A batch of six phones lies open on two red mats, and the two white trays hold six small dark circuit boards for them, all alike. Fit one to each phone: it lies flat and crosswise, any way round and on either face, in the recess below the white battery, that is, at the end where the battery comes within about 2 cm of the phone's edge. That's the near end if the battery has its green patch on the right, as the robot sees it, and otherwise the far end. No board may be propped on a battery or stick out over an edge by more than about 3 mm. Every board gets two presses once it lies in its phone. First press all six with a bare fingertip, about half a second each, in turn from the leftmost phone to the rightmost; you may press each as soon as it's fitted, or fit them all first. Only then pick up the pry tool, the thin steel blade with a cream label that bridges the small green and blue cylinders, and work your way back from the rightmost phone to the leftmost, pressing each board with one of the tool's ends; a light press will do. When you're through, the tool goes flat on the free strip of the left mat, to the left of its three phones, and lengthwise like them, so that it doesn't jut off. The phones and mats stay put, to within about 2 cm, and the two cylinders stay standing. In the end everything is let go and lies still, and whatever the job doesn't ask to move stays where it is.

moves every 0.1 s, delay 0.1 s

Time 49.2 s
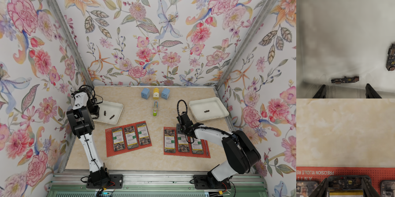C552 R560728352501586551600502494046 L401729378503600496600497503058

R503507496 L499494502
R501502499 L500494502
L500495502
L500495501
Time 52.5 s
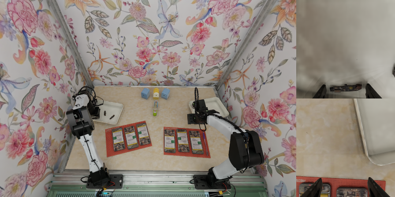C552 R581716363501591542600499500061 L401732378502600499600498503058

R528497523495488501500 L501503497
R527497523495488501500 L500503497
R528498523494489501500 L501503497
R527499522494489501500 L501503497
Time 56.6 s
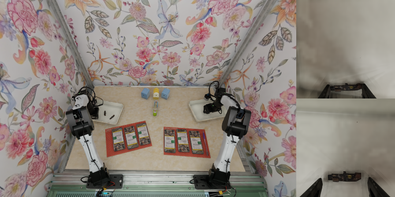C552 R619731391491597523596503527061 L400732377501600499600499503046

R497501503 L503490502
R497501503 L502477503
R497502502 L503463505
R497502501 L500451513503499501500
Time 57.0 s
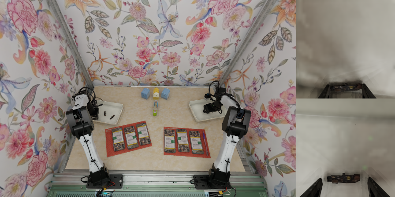C552 R619731392491597525596502527061 L401730375502600495600498503046

R498502500 L500447516504499501500
L511454505503498501500
L524465493501497500500
L530472485500496500500
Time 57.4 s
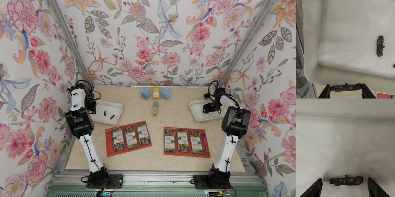C552 R618731392491596525596502526061 L400717377502600497600499505046

L536470486504497501500
L536468489509497503500
L536473488510496503500
L524479501512497504500
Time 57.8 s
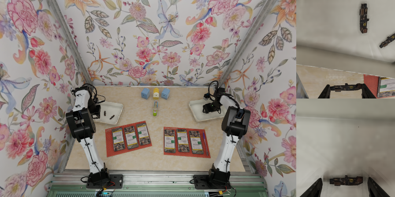C552 R618731392491596525596502526061 L412714366504599488600497507046

L523484504512496503500
L526486502512496503500
L533486495511496503500
L526483503512497503500
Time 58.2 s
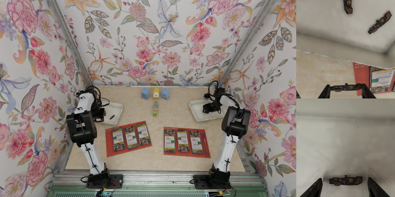C552 R619731392491596525596502526061 L420714358503599487600498510046

L526482504513496503500
L527485501513495502500
L534487493511495502500
L527485501512497501500
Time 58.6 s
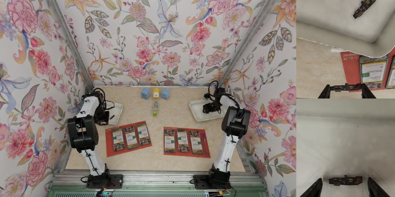C552 R619731392491597525596502526061 L429713352502599488599499512046

L527486503512496501500
L529490500512496501500
L535493493510495501500
L529491500511497500500
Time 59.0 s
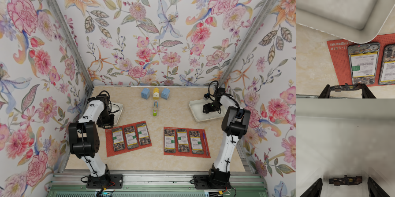C552 R619731392492597525597502526061 L438713345501599489599501513046

L528493502512495500500
L530499501511495500500
L535503495510494500500
L530499502511496499500
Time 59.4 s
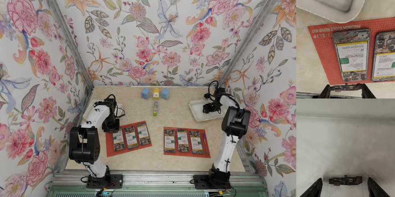C552 R619731392492597525597502526061 L447714339500599489599501515046

L529499503512495499500
L532501502512494498500
L537505497511494498500
L531501502511496498500
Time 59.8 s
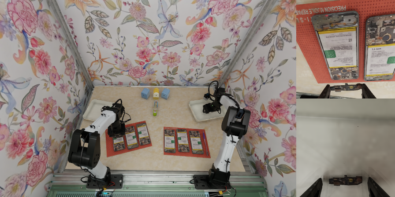C552 R619731392492597525597502526061 L455718332499599489599503517046

L531501504511494497500
L531500505511494497500
L532502502511494497500
L531501502510496496500
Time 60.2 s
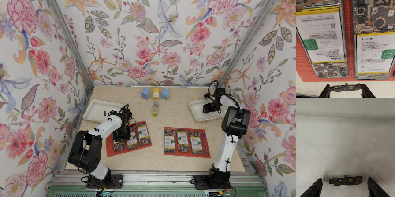C552 R619731392492597525597502526061 L463722327498599490598504519046

L524498507510495496500
L522496510510495495500
L521495510510496495500
L521496508509498496500
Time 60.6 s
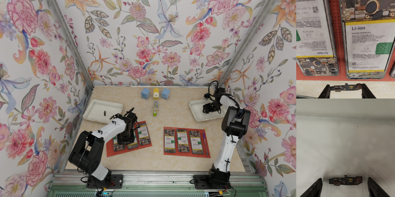C552 R619731392492597525597502526061 L468724324497600491598505522046

L520495509509498496500
L519494510509498495500
L518495509509498495500
L518495508508499495500
